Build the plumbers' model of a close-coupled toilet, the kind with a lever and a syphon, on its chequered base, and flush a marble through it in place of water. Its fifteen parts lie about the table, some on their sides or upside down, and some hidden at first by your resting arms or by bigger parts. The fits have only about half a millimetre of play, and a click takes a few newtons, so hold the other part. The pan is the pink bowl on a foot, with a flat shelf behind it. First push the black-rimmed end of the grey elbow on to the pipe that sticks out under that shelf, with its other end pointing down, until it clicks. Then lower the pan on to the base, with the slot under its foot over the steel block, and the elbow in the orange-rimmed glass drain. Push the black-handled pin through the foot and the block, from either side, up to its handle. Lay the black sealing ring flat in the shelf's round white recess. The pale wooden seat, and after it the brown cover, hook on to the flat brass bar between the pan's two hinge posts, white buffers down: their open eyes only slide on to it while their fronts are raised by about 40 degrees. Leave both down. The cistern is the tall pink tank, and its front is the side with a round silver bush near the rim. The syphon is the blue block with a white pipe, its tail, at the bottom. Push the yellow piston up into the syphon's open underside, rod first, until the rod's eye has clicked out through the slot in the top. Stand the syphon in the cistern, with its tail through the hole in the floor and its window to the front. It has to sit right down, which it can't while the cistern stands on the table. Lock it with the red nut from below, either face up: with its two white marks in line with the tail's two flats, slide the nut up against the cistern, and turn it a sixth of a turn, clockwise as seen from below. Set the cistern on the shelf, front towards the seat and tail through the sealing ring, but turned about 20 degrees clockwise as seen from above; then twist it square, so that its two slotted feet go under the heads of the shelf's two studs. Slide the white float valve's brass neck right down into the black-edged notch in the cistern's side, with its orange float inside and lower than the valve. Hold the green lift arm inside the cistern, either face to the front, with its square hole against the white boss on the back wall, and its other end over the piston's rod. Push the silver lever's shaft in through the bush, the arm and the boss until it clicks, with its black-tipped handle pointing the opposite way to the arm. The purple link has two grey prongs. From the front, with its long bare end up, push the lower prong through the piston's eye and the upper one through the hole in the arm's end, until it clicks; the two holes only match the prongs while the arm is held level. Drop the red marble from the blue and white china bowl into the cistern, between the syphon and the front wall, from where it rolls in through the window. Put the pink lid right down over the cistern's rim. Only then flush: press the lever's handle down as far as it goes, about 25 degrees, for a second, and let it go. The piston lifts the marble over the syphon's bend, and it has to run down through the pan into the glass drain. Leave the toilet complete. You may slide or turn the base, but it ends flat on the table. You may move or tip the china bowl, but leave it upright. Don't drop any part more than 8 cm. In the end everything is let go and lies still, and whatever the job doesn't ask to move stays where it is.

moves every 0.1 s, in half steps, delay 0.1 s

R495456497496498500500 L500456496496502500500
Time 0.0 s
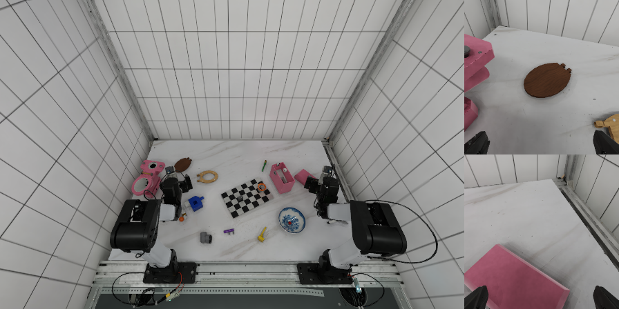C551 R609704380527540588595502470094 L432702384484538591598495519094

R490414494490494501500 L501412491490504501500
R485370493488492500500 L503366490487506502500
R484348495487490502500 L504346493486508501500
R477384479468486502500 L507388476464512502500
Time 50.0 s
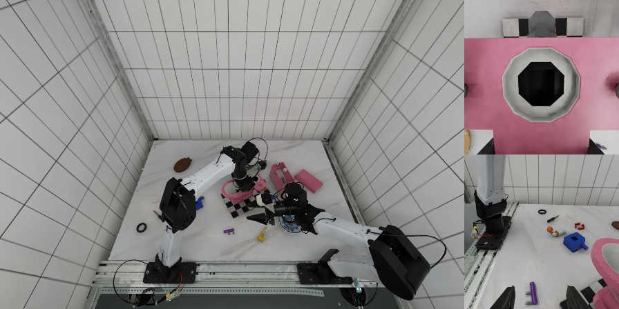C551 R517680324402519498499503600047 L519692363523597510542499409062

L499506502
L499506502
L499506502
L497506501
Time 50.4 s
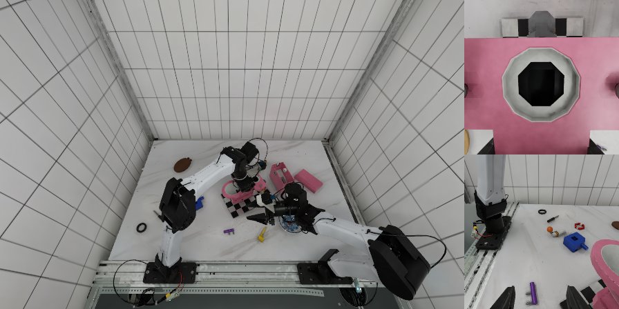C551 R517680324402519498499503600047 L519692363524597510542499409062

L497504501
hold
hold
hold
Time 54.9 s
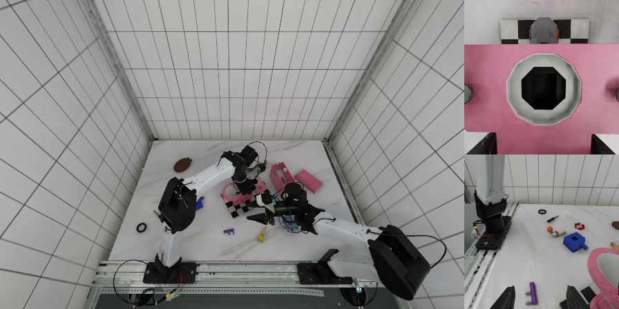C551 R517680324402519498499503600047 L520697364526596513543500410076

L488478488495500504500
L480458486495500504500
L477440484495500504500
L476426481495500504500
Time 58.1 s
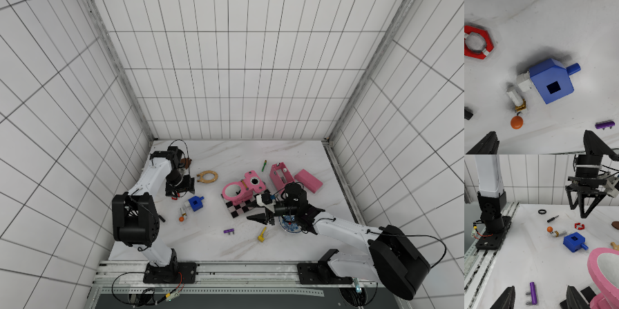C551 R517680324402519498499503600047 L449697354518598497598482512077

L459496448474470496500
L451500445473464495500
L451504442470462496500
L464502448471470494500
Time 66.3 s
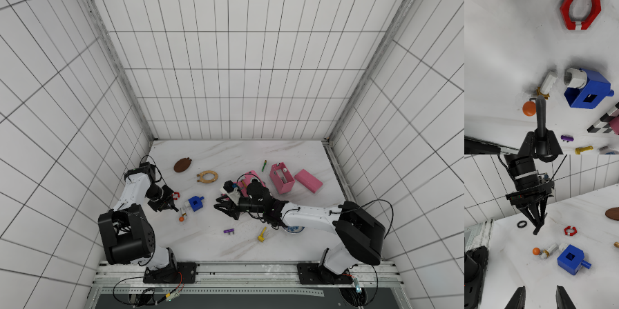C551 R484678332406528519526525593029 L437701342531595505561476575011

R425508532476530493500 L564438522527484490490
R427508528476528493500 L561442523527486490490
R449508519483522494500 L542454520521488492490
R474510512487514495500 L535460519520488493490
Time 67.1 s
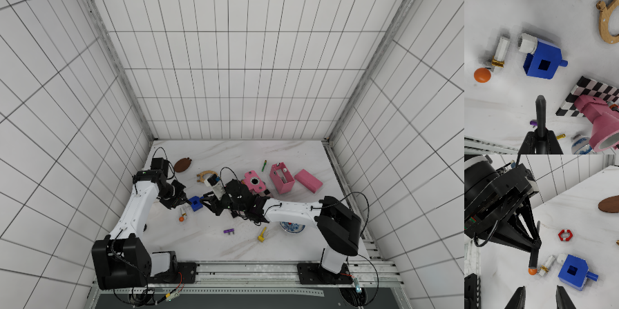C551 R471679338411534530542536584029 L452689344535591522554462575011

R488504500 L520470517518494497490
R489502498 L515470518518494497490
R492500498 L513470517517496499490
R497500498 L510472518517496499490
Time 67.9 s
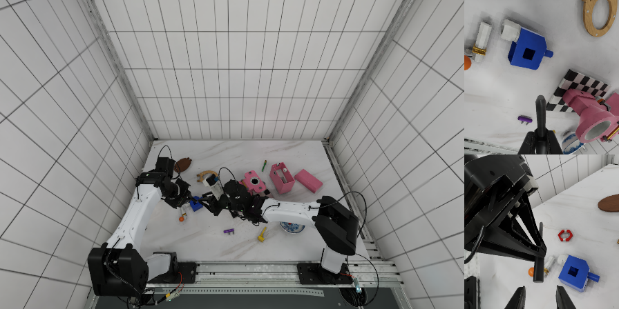C551 R470679338411535531543536583029 L457686345536589527550457575011

L497480517513498501490
L498480515513500501490
L498480515513500501490
L496480514513500501490
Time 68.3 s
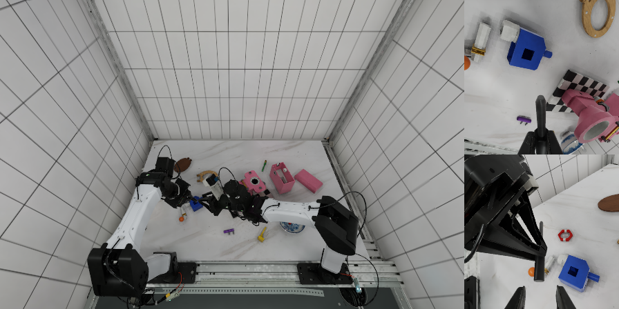C551 R470679338411535530543536583029 L457686346536589528550456575011

L497484512511500502490
L498490508506500501490
L499494506
L500494504
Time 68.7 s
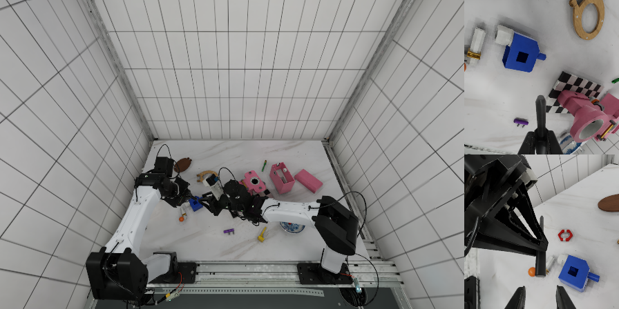C551 R470679338411535530543536583029 L457684347536588531550453573011

L500496504
hold
hold
hold
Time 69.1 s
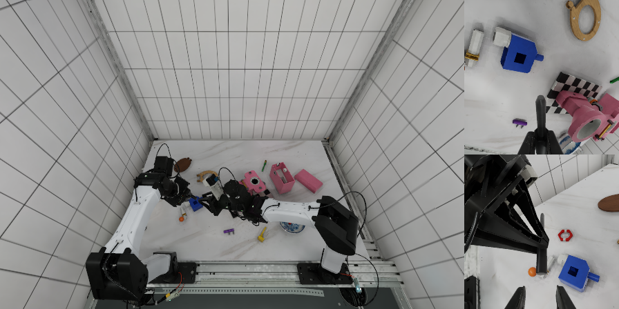C551 R470679338411535530543536583029 L457683347536588532550453573011

hold
R488504504
R476508509
R472508511497500501500
R473504510
R480498507
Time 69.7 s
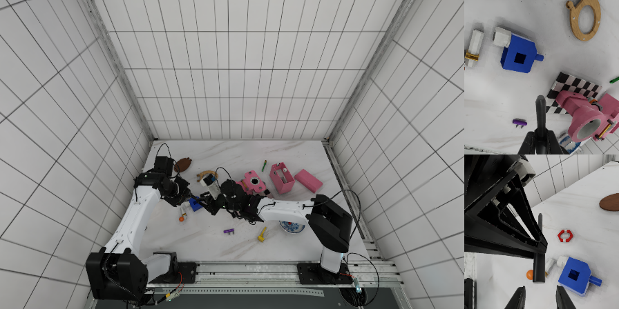C551 R467681339412536530543537583029 L457683347536588533550453573011

R481496505
R485498502
R485502502
R484504504
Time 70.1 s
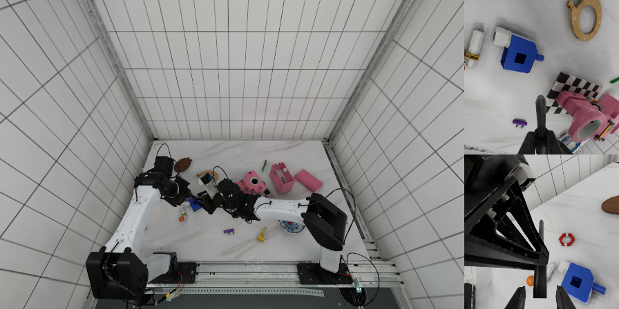C551 R464682340411535530543537583029 L457683347536588532550453573011

R485504505
R491500504
R496498500
R498496499
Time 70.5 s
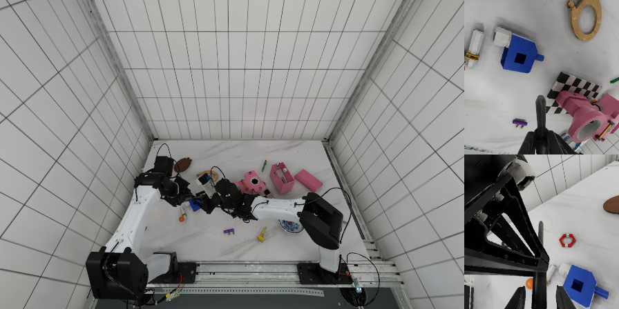C551 R462683341411535530543537583029 L457683347536588532550453573011

R497496501
R497496501
R499496502
hold
hold
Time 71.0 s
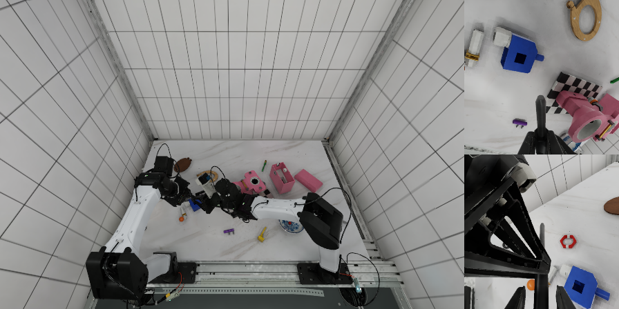C551 R462682341411535530542537582029 L457683347536588532550453573011

hold
R500500500500500500471
R500500500500500500471
R500500500500500500489
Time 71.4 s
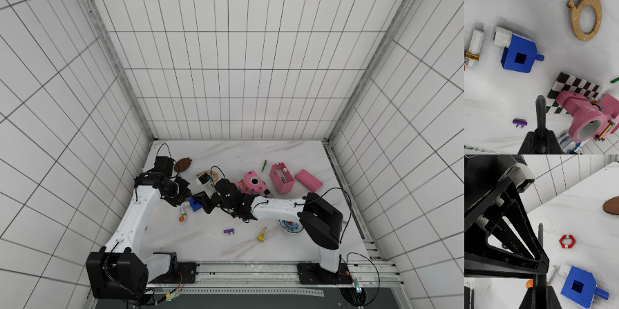C551 R462682341411535530543537582011 L457683347536588532550453573011

R499500497500500500490
R499500497500500500490
R499500497500500500490
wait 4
L500500500502500501516
L500500500502500501516
L500500500502500501513
R502500504
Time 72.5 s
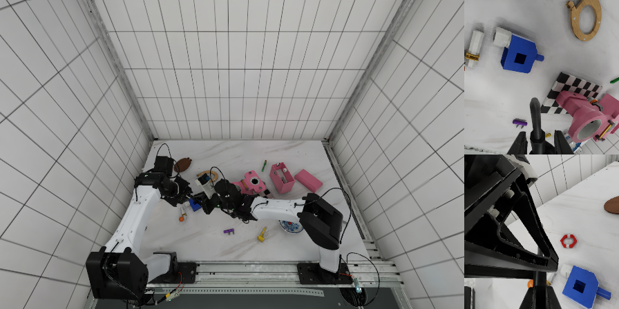C551 R462682340411535530543537582011 L457683347536588532550453573025

R503500507 L492482493
R503500507 L486462489
R526512492497506498490 L483452485
R549524476494514499490 L484452484
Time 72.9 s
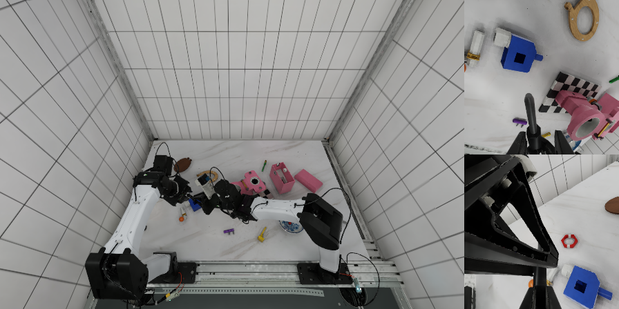C551 R462682340411535530543537582011 L456681347535588533550453572026

R570536461490518497490 L487460478
R555508467496516502490 L493476477
R548482471498518511490 L496488479
R551478473501520514490 L499496483
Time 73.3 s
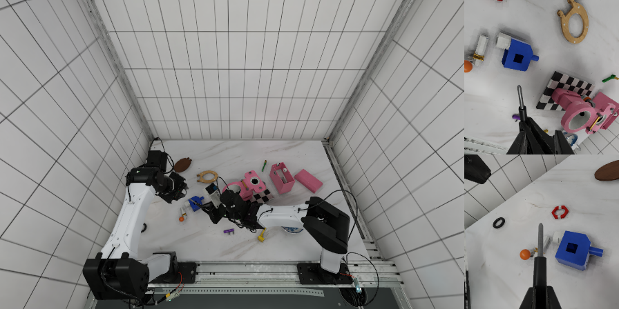C551 R471692334416543533551539577011 L454674347534588534550452572026

R569496462497524510490 L499498486
R550492472498518511490 L500498488
R551492477499520509490 L501496491
R558496481499522509490 L501496494
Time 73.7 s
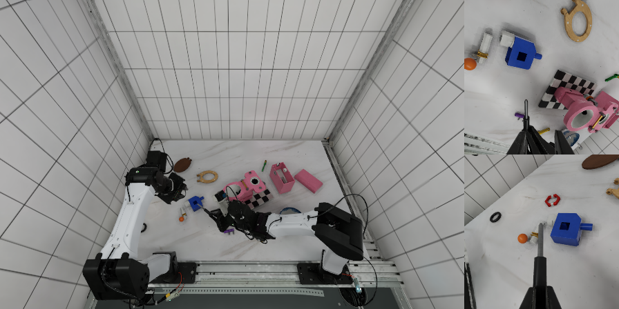C551 R479695329419544539557541571011 L454674346534588533551453573026

R575508473499526506490 L503496495
R555500482500520507490 L501498498
R556502492501522505490
R564506499505524503490
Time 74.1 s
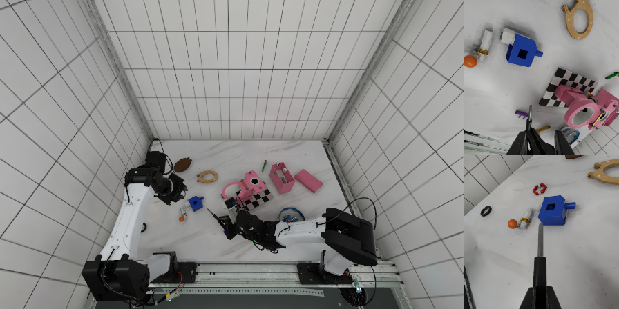C551 R488699324424546546564542565011 L454674345535588532551453572026

R580518495504526500490
R560508497504520500490
R560508508507520500490
R566512519510522499490
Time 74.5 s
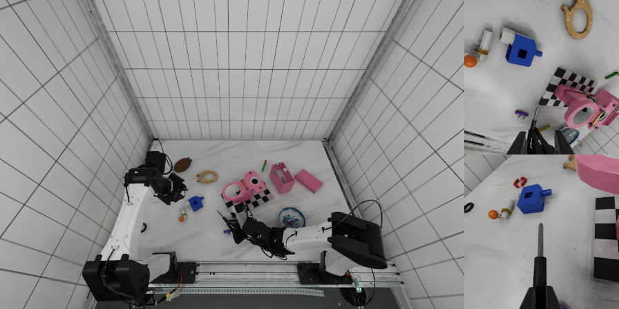C551 R498704323430548553571539559011 L454674345535588532551453572026

R584526520512524496490
R568518520511520497490
R566512523512520496490
R567510528515520495490
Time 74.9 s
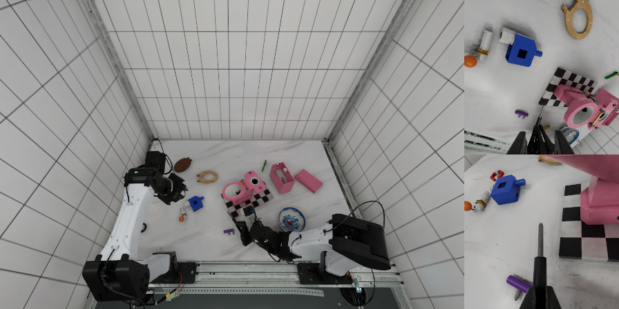C551 R507710324437550559577533554011 L454674345535588533551453572026

R579518531516522493490
R568516527514520492490
R558512528516516493490
R548508529515514495490
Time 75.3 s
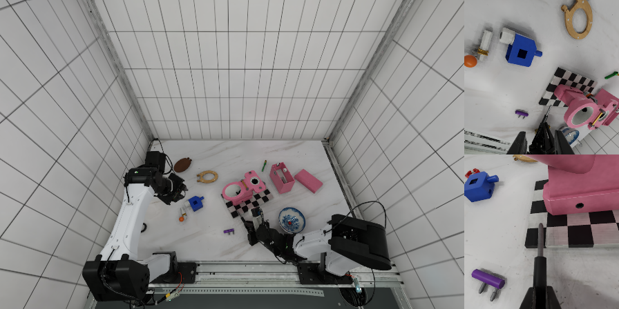C551 R516714326444550566583528548011 L454674345535588533551453572026

R550516530514514492490
R547518526511512490490
R537512520510510492490
R524504522508508495490
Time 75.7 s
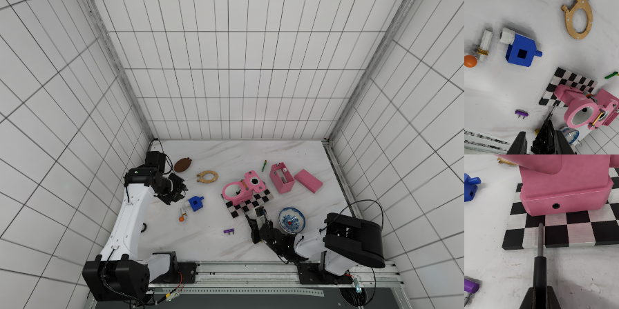C551 R521717330449549571586524545011 L454674345535588533551453572026

R515502521508506495490
R512502523505504496490
R507500523507502497490
R500496523
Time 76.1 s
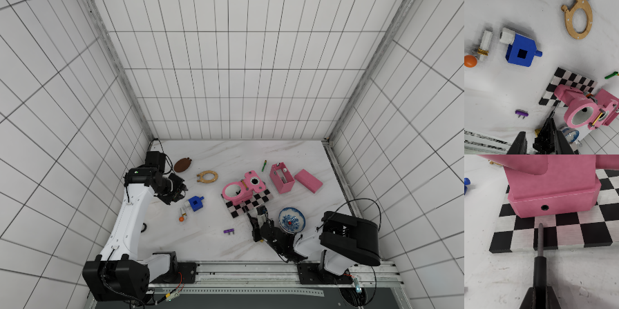C551 R523718332452549573588522543011 L454674345535588533551453572026

R494494522
R492490516
R496490511
R499494506
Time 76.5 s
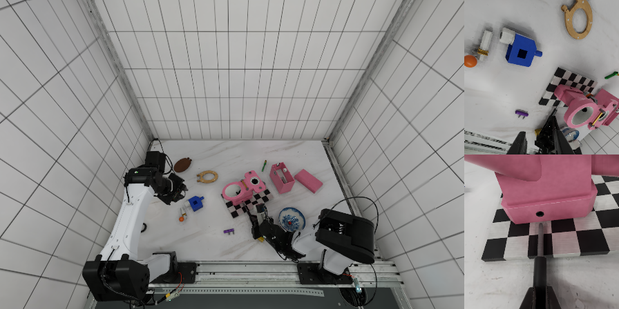C551 R523718335453548574588521542011 L454674345535588533551453572026

R500496504
R501496505
R501496505
R502496504
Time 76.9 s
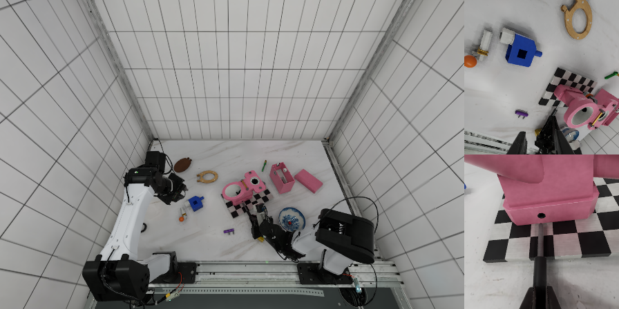C551 R523718335452547574588521543011 L454674345535588533551453572026

hold
hold
hold
hold
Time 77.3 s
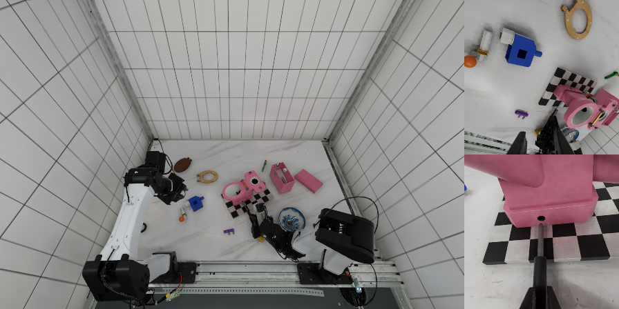C551 R523717335452547574588520544011 L454674345535588533551453572026

hold
R498500503497502501490
R496498507
R496498507
R495498504
R496502502
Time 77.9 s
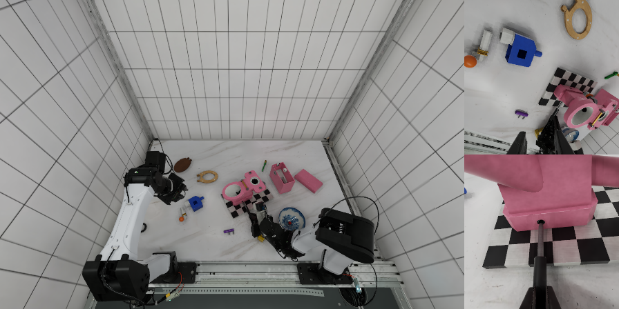C551 R522717336452546575588521543011 L454674345535588533551453572026

R498504503
R497504505
R497504505
R495504504
R495506504
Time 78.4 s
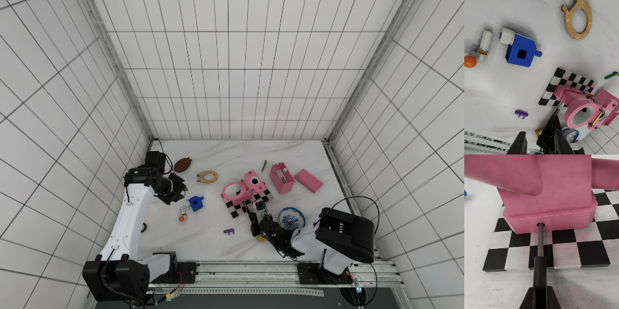C551 R522716337452546575588522543011 L454674345535588533551453572026

R495506504
R496504507
R496504507
R496504507
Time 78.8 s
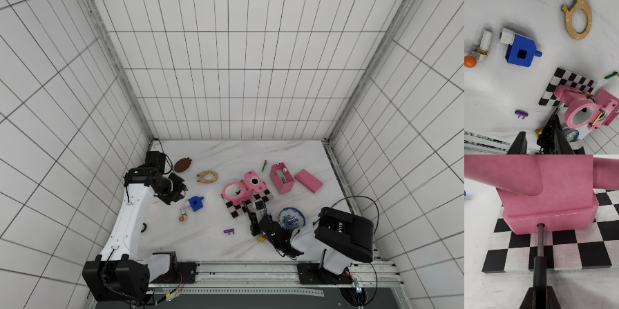C551 R522717337452547574588522543011 L454674345535588533551453572026

R495502504
R496502502
R496502502
R498502503
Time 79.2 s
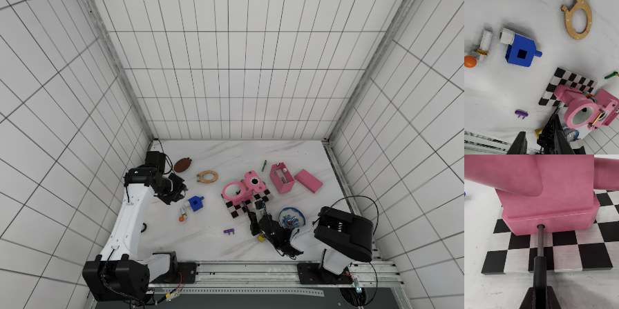C551 R521717338452547574588522543011 L454674345535588533551453572026

hold
hold
hold
hold
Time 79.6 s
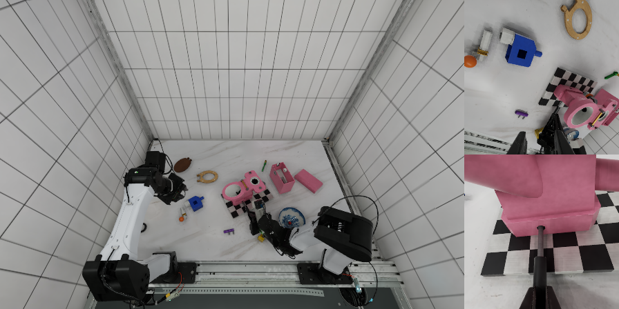C551 R521717338452547574588522543011 L454674345535588533551453572026

hold
R498502503
R496502507
R494500510
R494500510
R495502509
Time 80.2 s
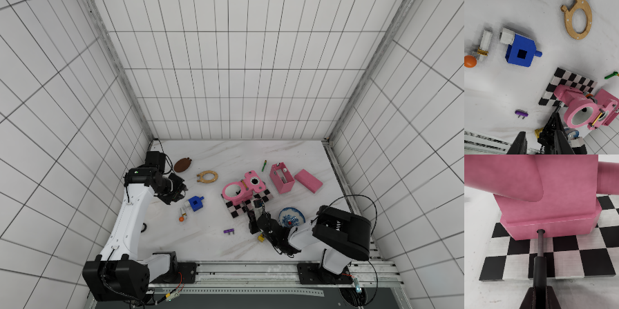C551 R520717340453547575588521542011 L454674345535588533551453572026

R494502510
R494502510
R494500510
R495500509
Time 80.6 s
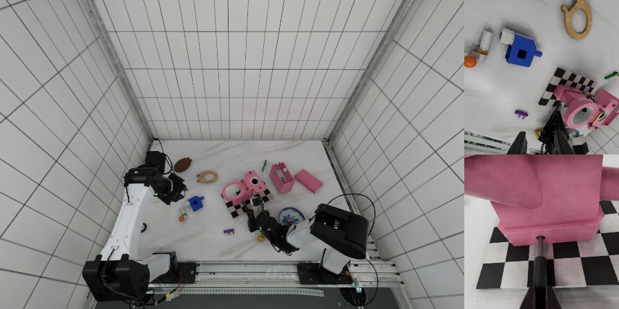C551 R519717342453547575588521542011 L454674345535588533551453572026

R495502509
R494502510
R494502510
R496502507
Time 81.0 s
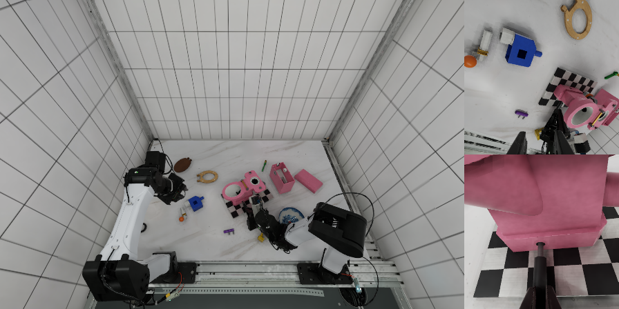C551 R518717343453547575588521542011 L454674345535588533551453572026

hold
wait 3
R500502500
R499500502
R498500503
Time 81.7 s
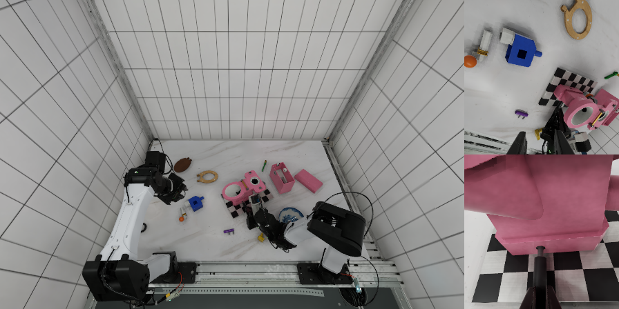C551 R518717344453547574588521542011 L454674345535588533551453572026

R497500505
R496502507
R496502507
R497500505
